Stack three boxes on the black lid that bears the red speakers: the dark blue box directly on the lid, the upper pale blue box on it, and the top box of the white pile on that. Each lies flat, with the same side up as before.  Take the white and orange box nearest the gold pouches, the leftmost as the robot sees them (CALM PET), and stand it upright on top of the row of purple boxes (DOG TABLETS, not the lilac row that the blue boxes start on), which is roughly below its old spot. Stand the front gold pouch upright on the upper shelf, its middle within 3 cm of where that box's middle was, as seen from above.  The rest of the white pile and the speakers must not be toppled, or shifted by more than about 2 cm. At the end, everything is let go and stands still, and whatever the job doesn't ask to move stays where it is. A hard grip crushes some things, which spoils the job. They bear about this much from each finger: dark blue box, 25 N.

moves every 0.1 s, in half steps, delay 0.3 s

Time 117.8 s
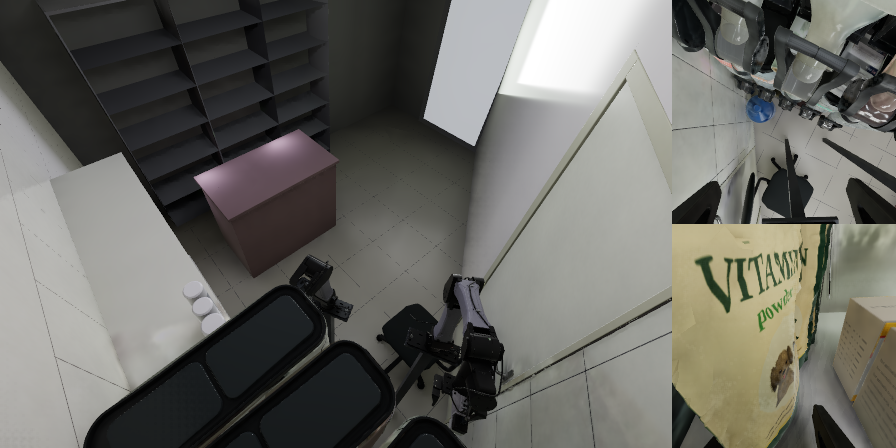C551 R424795319423516438437500578049 L582755290481589460408498540092

hold
hold
R501498502501500502495
R503498503501500502495
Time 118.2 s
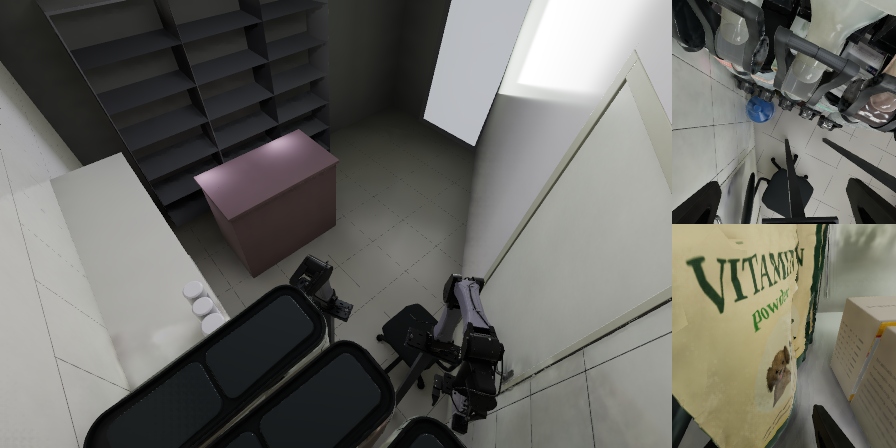C551 R424795319423516439438500578049 L582755290481589460408498540092

R505498505501500502492
R505498505501500502492
R504498507501500502492
R504498507501500502492
R504498507501500502492
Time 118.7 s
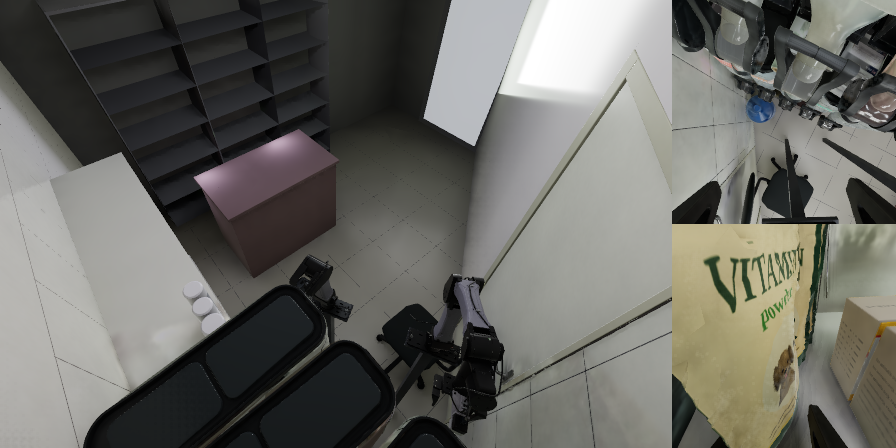C551 R424795319422516439438500579042 L582755290481589460408498540092

R504498507501500502492
R504498507501500502492
R504498505500500500492
R504498505500500500492
